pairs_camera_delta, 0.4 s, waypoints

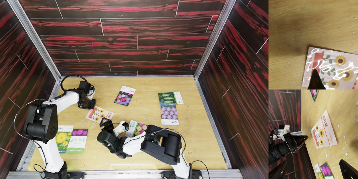R -167 211 856, -40 -40 83, 17 85 50, 95. L -292 118 981, 4 38 92, 99 13 -10, 0. Camera 883, -1 -63 -77

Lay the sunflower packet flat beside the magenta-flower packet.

R: position x=+1 y=+8 z=+30 rotation rx=+1.9 ry=+1.8 rz=+1.7 grip=+1 | L: position x=-1 y=+26 z=+36 rotation rx=+1.2 ry=+1.1 rz=-0.5
